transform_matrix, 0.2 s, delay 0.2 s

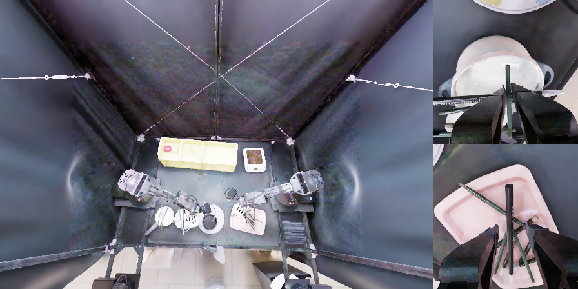R -96 -166 68, -12 5 -99, 79 -60 -13, 24. L -154 156 88, -20 19 -96, -95 -28 14, 5. Camera -216 3 1248, 44 -1 -90, 2 -100 2
right matrix: 0.605 0.787 -0.119 -0.096 0.795 -0.604 0.053 -0.166 -0.030 -0.127 -0.991 0.068; gripper: 0.024
left matrix: 0.241 -0.950 -0.198 -0.154 -0.940 -0.279 0.195 0.156 -0.240 0.139 -0.961 0.088; gripper: 0.005

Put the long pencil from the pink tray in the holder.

right matrix: 0.604 0.788 -0.118 -0.096 0.796 -0.603 0.053 -0.166 -0.030 -0.126 -0.992 0.068
left matrix: 0.045 -0.973 -0.226 -0.167 -0.999 -0.046 -0.004 0.121 -0.006 0.226 -0.974 0.132; gripper: 0.000
